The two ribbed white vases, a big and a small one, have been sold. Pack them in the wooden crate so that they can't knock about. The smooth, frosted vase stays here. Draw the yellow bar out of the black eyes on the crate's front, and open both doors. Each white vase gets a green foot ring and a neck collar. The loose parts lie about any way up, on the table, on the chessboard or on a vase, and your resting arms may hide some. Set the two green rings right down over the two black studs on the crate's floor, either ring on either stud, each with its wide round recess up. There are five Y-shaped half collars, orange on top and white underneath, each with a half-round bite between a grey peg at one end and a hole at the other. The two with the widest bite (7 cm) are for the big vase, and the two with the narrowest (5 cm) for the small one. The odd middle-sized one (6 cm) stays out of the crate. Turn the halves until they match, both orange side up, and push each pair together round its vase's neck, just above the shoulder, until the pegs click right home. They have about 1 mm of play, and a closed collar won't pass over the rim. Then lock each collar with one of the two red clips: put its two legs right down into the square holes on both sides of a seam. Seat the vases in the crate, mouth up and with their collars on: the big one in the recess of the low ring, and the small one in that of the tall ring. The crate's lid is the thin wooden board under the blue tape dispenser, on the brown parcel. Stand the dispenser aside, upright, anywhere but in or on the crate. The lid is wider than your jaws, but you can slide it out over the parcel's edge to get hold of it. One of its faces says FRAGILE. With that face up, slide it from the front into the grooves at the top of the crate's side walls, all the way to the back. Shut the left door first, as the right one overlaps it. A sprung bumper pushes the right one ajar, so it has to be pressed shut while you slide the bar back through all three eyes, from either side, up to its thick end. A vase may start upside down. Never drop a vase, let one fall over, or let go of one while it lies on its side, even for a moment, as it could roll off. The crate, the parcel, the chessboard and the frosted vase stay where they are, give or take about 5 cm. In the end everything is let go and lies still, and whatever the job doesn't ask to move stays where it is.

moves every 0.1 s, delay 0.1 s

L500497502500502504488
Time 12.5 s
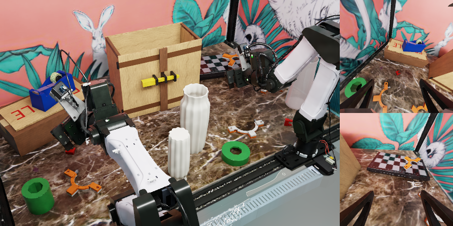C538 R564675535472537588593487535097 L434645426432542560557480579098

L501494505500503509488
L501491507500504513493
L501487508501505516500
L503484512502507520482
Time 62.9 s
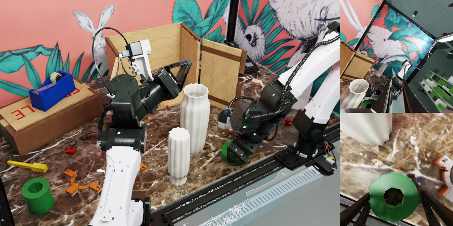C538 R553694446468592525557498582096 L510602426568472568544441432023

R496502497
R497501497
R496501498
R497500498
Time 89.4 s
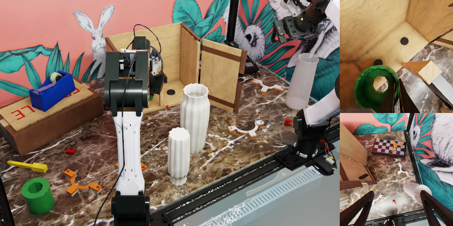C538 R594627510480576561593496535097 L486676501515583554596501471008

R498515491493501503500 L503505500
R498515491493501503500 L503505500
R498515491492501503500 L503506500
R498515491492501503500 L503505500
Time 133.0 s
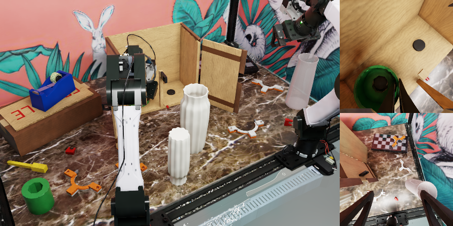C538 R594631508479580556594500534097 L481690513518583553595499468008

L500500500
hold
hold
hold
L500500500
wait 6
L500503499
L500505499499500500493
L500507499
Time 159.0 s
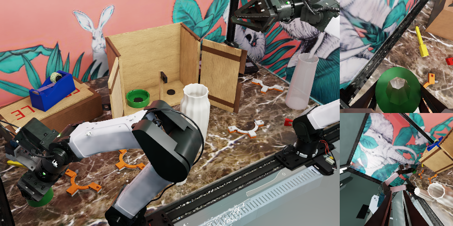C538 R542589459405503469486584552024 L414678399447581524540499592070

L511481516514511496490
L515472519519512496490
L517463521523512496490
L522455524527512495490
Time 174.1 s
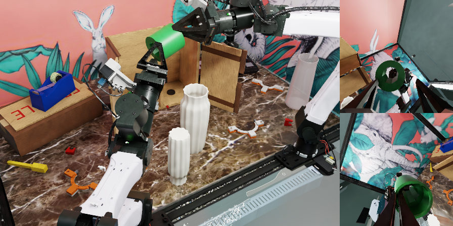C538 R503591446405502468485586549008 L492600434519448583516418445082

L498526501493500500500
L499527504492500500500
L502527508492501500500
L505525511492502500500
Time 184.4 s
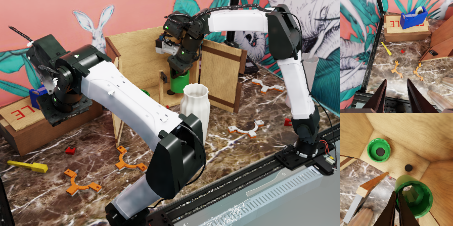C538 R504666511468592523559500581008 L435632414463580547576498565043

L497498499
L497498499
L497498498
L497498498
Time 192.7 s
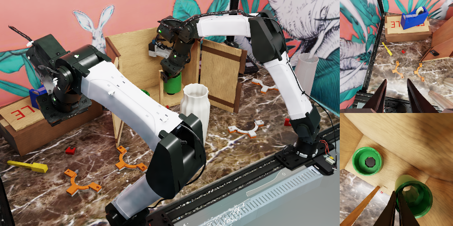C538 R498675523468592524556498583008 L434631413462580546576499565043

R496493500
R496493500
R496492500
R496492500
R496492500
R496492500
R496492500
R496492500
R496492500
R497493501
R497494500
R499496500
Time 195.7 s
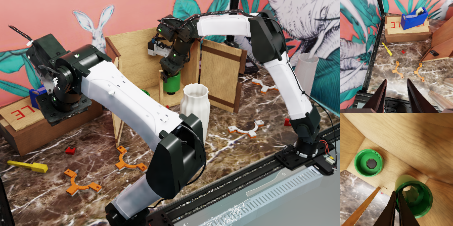C538 R496674523466591525555498583008 L434631413462580547576499565043

R501511497
R502508497
R501503498
R501503498
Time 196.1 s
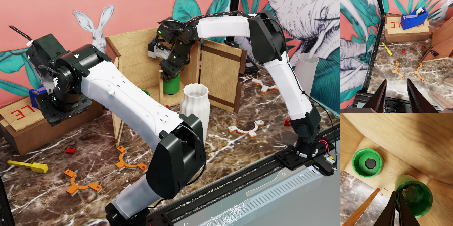C538 R496676523466591524555498583008 L434631413462580547576499565043

R501504497
R501504497
R502504497
R502504497
R502504497
R502504497
R502504497
R502504497
R502504497
R502503497
R502503497
R501502497
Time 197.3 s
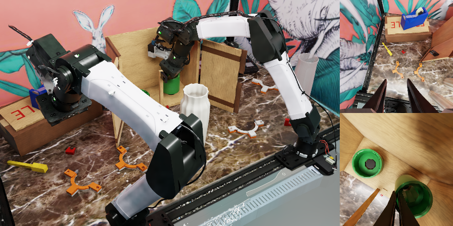C538 R496677523466591524555498583008 L434631413462580547576499565043

R501501498
R501501498
R501504498499500499492
R501508498
R502511497498500498492
R502514498498500497492
R502517497497500497492
R502519497497500496492
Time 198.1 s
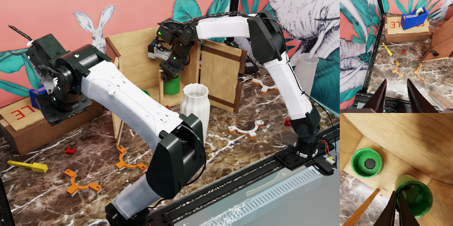C538 R496678523466591524555498583008 L434631413462580547576499565043

R502518497497500496492
R502517497498500497492
R503518497497500496492
R503521497497500496492
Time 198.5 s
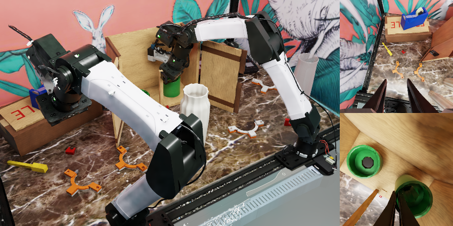C538 R497680523468592523555499584008 L434631413461580547576499565043

R502512498498500498492
R501502498499500499492
R501503498
R501503498
R502503498
R501503498
R501503498
R501503498
R502503498
R502503498
R501503498
R501503498
R502503498
R501503498
R501503498
R502503497499500499514
R503504497499500499511
R504500497498500498509
R505495496498500497500
R506491494497500496500
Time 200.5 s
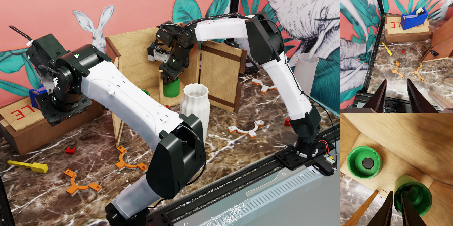C538 R496680523467592523555499584019 L434631413461580547576499565043

R507487494497500496500
R508481491498501497500
R508476487498501497500
R515478479497502496500
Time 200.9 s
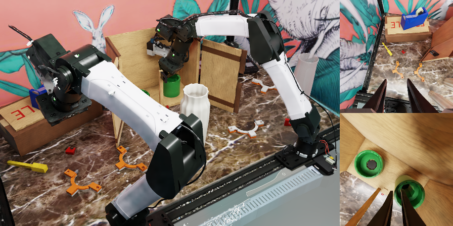C538 R496674523467591523555499584019 L434631413461580547576499565043

R519478473497502496500
R520482472497502496500
R518479470498501497500
R515476472499500498500
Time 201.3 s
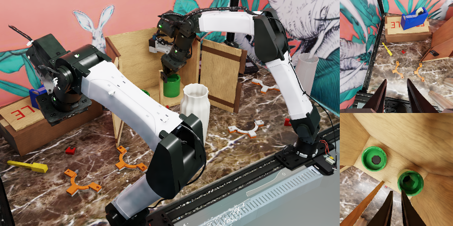C538 R499669519468592522555499583019 L434631413461580547576499565043

R513477476500500499500
R512478480501500500500
R511486486
R510494490
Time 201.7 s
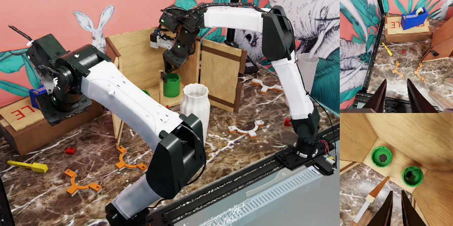C538 R500661514465591523554499584019 L434631413461580547576499565043

R509499492499502497500
R509501492498501497500
R509501491498501497500
R509501491498501497500
R508500491498501497500
R508501491498501497500
R508500492498501497500
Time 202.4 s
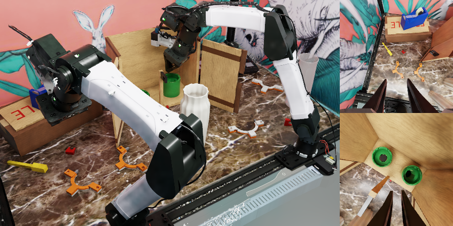C538 R500660514465591523554499584019 L434631413461580547576499565043

R508500492499501497500
R508500492499501497500
R507500492499501497500
R507500492499501497500
R507500492499501497500
R507500492
R507500492
R506499493
R506499494
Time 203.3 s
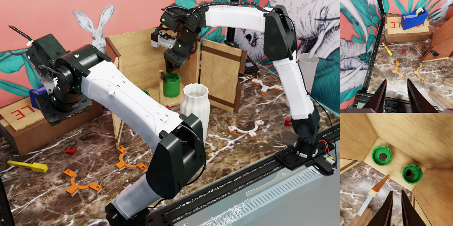C538 R501661513466591523554499584019 L434631413461580547576499565043

R506499495
R506499495
R506499495
R505499495
R506499495
R506499495
R506499495
R506499495
R506499495
R505498495
R503497496
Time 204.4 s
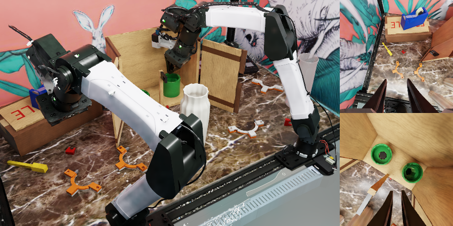C538 R502661512468592523555498584019 L434631413461580547576499565043

R501498498
hold
hold
hold
R505501498499505501516
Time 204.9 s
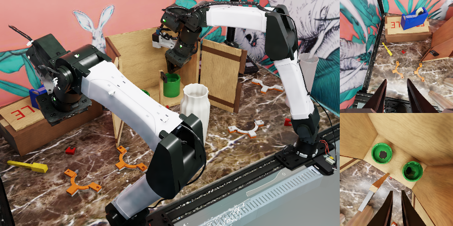C538 R502661512468592523555498584019 L434631413461580547576499565043

R509502496498510501516 L499500500499499501500
R514503491498513502522
R516501489499515505513
R522504485499514504507
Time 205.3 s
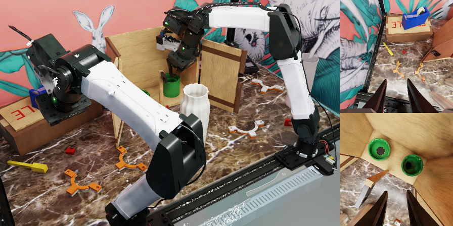C538 R506662509471593523562500579044 L434631413460580545576500565043

R526505483499513503500
R525505485499512503500
R527508484499511502500
R528509483499511501500
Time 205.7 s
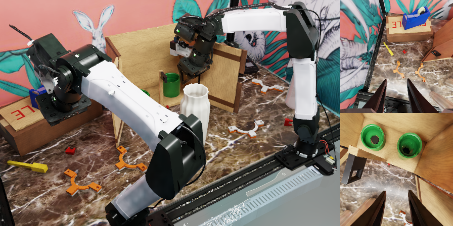C538 R517665502474594524571502571047 L434631413460580545576501566043

R530511481499511501500
R518507488499508501500
R519507488499508501500
R521509487499508500500
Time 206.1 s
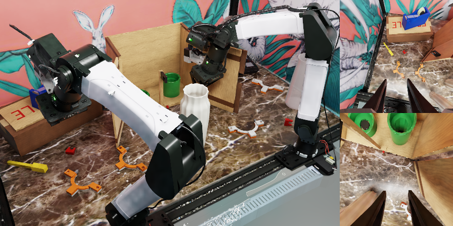C538 R526667495477594524576503564047 L434631413460580545575501566043

R531514481498509499500
R522508487499507499500
R521507489499507499500
R523509488499507498500
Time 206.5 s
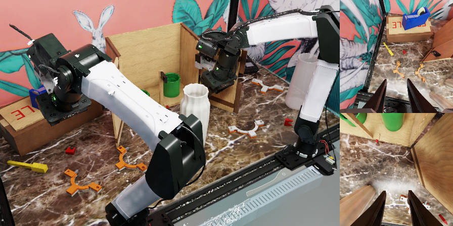C538 R535670489479595523581503559047 L434631413460580545575501566043

R532514482498507495500
R534514481497507495500
R535513480497508495500
R538514479497510495500
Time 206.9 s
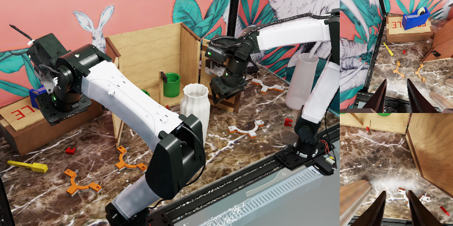C538 R544673483482596523584503554047 L434631413460580545575501566043

R540515477497510495500
R528511485498508496500
R529511486498509496500
R528511485498509495500
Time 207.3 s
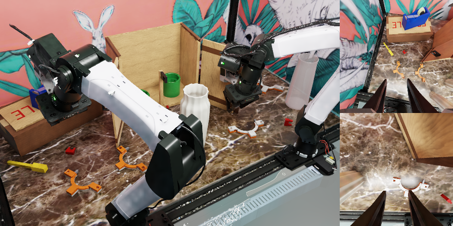C538 R554676477486597521588503547047 L434631413460580545575501566043

R532513482498509495500
R525510487498508495500
R522509491499508495500
R520508492499507495500
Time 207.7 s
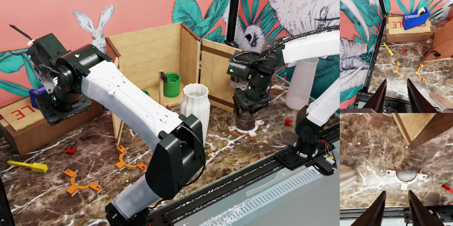C538 R561678471488597520591503541047 L434631413460580545575501566043

R520509492499506496500
R519507493499506496500
R516507494499505496500
R513506495499504495500
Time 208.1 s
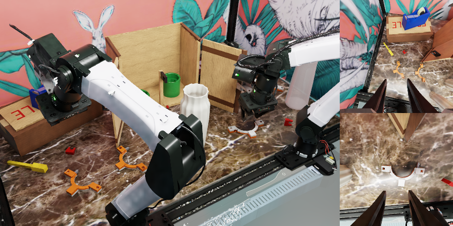C538 R566679469489597520593503536047 L434631413460580545575501566043

R512506495500504495500
R512506496500504496500
R513506495500504496500
R513505497500504496500
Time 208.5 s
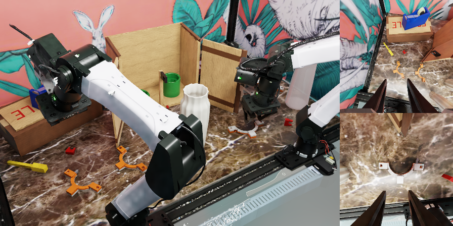C538 R568680467490598519594503533047 L434631413460580545575501566043

R510504498500503496500
R508504500500502496500
R507504501500501496500
R507504501500500495500
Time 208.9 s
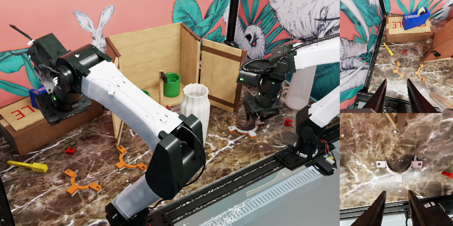C538 R569680466490598519595504530047 L434631413460580545575501566043

R506503501500500496500
R506503501500500496500
R506503501500500496500
R506503501500500496500
R506504501500500496500
R505503501500500496500
R504503501500500496500
R503503501501500497500
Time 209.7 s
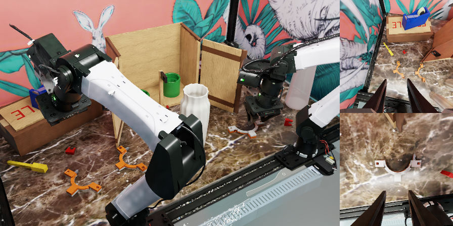C538 R570681466491598519595502530047 L434631413460580545575501566043

R503502501
R502502502
R502502501
R502502501
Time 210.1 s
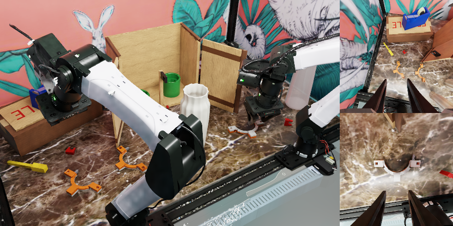C538 R570681466492598519595501530047 L434631413460580545575501566043

R502502501
R502502501
R502502501
R502502501
R502502500
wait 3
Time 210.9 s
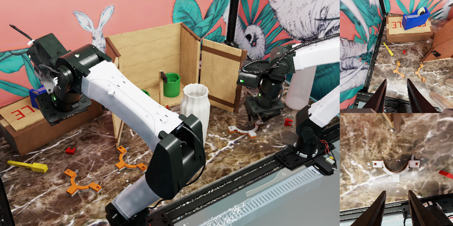C538 R570681466493598520595500530047 L434631413460580545575501566043

hold
R493507502500500502500
R486513504501500504500
R487520504501499503500
R489521504501499503500
R491519506501499503500
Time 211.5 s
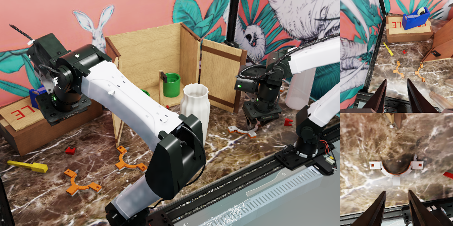C538 R570686466495598519595499530047 L434631413460580545575501566043

R491515507501499504500
R492513507501498503500
R493512506501498503500
R494508505500498503500
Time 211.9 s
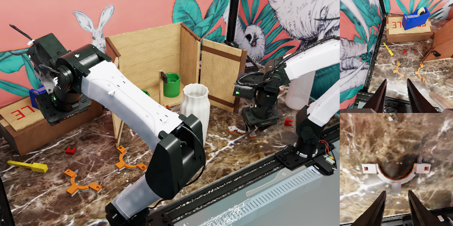C538 R570692467495598520595498531047 L434631413460580545575501566043

R493505504500498503500
R493504504500499503500
R493505503
R495506502
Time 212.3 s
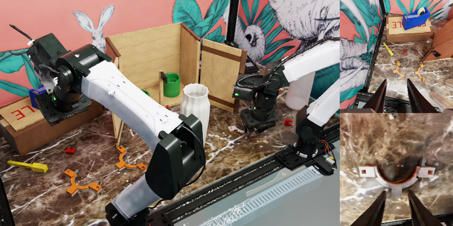C538 R569694468495598520595499532047 L434631413460580545575501566043

R495505502
R496505502
R498502501499500502500
R501499499500501501500
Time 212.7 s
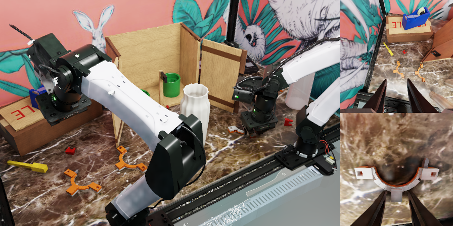C538 R570696468495598520595499532047 L434631413460580545575501566043

R500497499
R500497499
R500498500
hold
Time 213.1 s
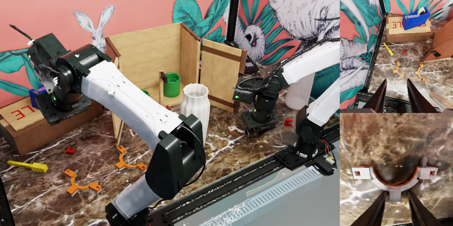C538 R570696468495598520595498531047 L434631413460580545575501566043

R499498500
R499498500
R499498500
R499498500
R499498500
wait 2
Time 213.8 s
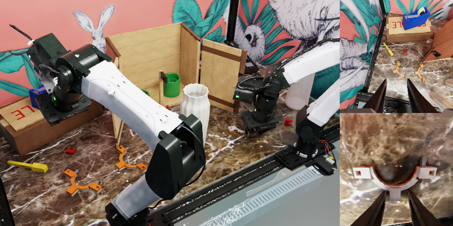C538 R570696468494598520595499531047 L434631413460580545575501566043

hold
hold
R501500500499500499461
R503501499499500499461
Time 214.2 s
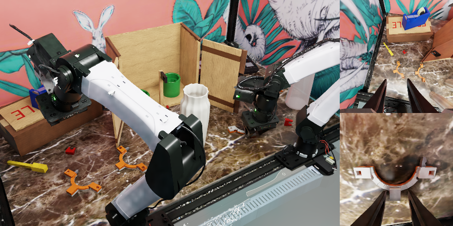C538 R570696468494598520595499531038 L434631413460580545575501566043

R502493500499500499480
R500486500499500499490
R498475501500500500490
R493465502500500502490
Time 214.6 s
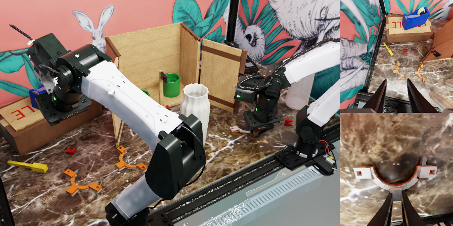C538 R571695467496598519595497531019 L434631413460580545575501566043

R491464503501500504490
R492468502501500503490
R498483500
R502493499499500499490
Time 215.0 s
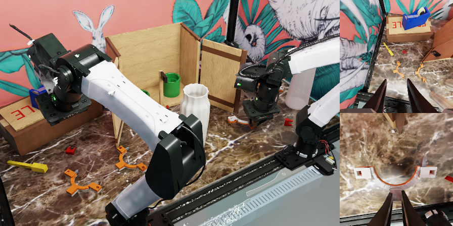C538 R569685468492598521595501531019 L434631413460580545575501566043

R504500499
hold
hold
hold
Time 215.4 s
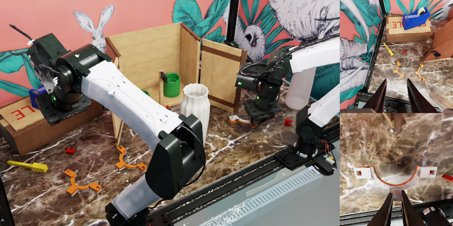C538 R570684468493598520595500531019 L434631413460580545575501566043

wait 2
L502497502503504502500
L504494505506508504500
L506492508509511506500
L507492510510513506500
L510493512511516509500
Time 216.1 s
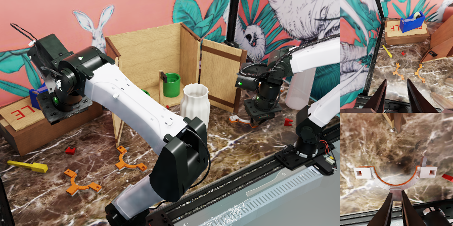C538 R570684468493598520595500531019 L435629414459576551579501562043

L511493513512519511500
L515493514513521513500
L517490515514522515500
R503489498500497500490 L521488519514523516500
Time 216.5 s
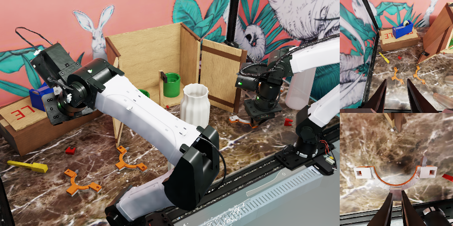C538 R570684468493598520595500531019 L438628416461566564587503550043

R506478495500493500490 L524487521514524516500
R504464493501489505490 L525486521514523516500
R499454492502487510490 L524487521513522515500
R498462493501489509490 L520489517511518512500
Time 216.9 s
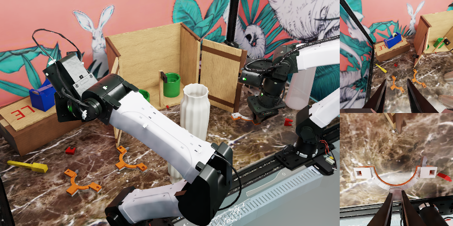C538 R571679467489597520593503536019 L445625420466552578594511534043

R495466493501489508490 L516489515510515511500
R492469493501490507490 L514490513509513509500
R487465494502489509490 L516491512508512509500
R484461495502489512490 L516491512508512509500
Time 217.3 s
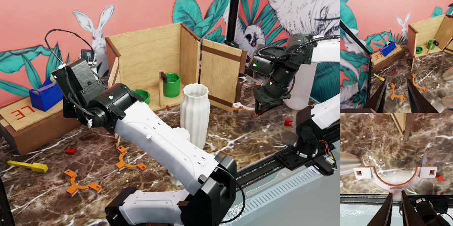C538 R570669465478596520589511545019 L450623423472542586596518522043

R479461498503489514490 L517492511508512509500
R475462500503490514490 L516492511508512509500
R471463503504490515490 L516492511508512509500
R468462504504490516490 L517491511508512510500
